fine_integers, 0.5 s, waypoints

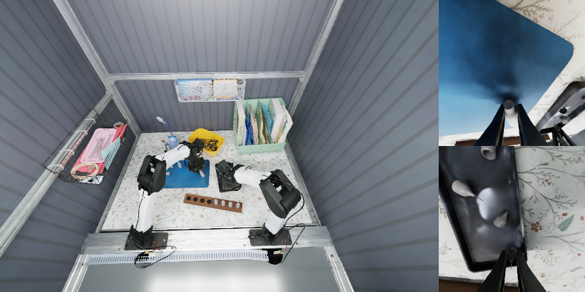R 272 -132 25, 24 -3 -97, -2 -100 3, 15. L 378 56 21, -4 -21 -98, 32 -93 18, 21. Camera -130 -60 892, 63 -1 -77, -3 -100 -1
27166,-13177,2528,30899,-188,3722,1460,37807,5602,2105,29036,4651,-1128,2061

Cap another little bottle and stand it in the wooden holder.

26203,-11206,12031,32340,-6202,-957,909,34097,1025,8006,25992,-2884,6165,1460
